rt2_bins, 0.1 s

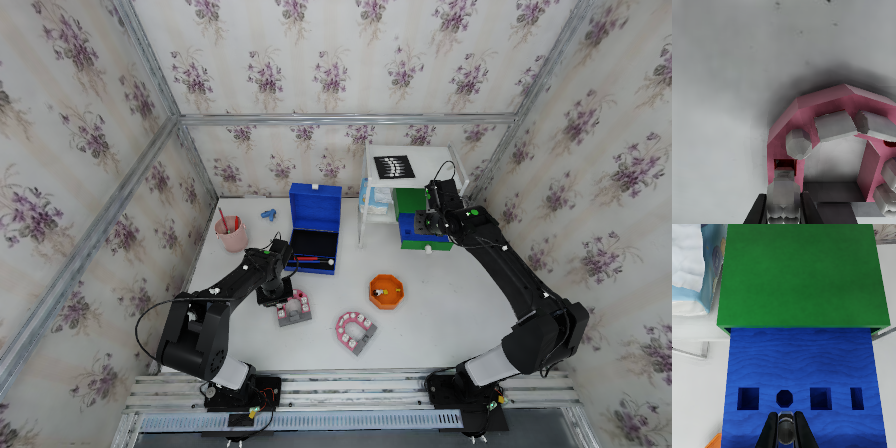R 398 -218 258, 65 -5 -76, -6 -100 1, 10. L 237 229 58, 0 0 -100, 24 -97 0, 19. Camera -119 65 882, 63 -2 -77, -1 -100 1

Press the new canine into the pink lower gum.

0 128 128 128 128 128 127 242 128 128 126 129 129 128 216
